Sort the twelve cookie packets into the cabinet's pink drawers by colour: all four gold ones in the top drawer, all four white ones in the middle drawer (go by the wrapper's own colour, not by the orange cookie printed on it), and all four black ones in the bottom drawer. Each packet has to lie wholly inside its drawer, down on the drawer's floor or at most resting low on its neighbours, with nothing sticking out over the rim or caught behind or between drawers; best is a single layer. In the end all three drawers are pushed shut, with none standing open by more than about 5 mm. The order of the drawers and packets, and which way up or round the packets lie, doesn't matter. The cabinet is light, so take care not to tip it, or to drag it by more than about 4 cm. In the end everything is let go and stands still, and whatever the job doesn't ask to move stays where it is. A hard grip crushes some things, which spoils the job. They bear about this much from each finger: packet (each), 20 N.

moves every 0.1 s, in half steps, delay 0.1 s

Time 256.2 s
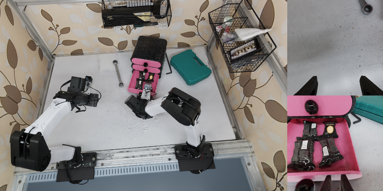C560 R507729387523545586597500475013 L427712368509588547598500482064

R515514585517494493500
R514510586518494495500
R508508577515492497500
R503506571513492498500
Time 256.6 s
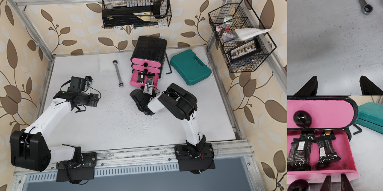C560 R511731400525537589596497474013 L427712368509588547598500482064

R500504573508492501500
R500506576507492503500
R502510569504492502500
R504516561501492502500
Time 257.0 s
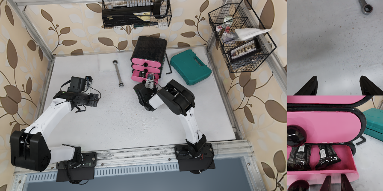C560 R513730411526533591596498474013 L427712368509588547598500482064

R500520549500492500500
R499522544498492501500
R499524540498492501500
R500524539498492501500
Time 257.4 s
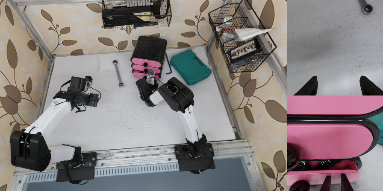C560 R514731418525532591596498474013 L427712368509588547598500482064

R500522527498492501500
R498522518500492503500
R497520510500494503500
R496520508500494503500
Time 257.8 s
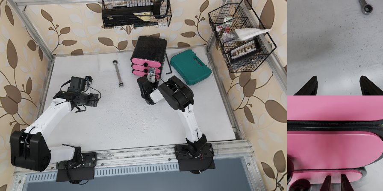C560 R515731421525533591597497475013 L427712368509588547598500482064

R499520508
R499520508
R500518507
R500510507
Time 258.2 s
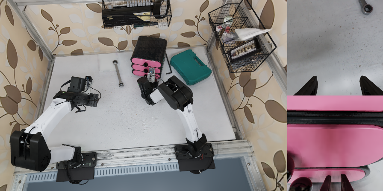C560 R514733421523533591597498476013 L427712368509588547598500482064

R501502504
R502498503
hold
hold
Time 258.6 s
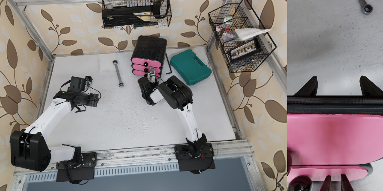C560 R514734422522534592597498478013 L427712368509588547598500482064

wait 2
R494494477
R491490455
R481474431496502501500
R472452415492502503500
R458422422487502506509
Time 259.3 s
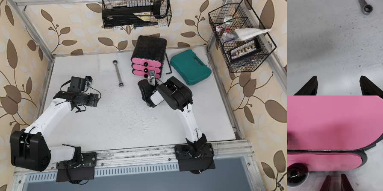C560 R515736418523535591597496477013 L427712368509588547598500482064

R462414432479504508509
R474452442473506504532
R481488445472506498527
R494516450475506493514
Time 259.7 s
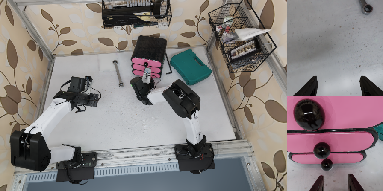C560 R506722411518540590598503479034 L427712368509588547598500482064

R502522457481504491500
R507510471488502494500
R504500478495502496500
R500496483
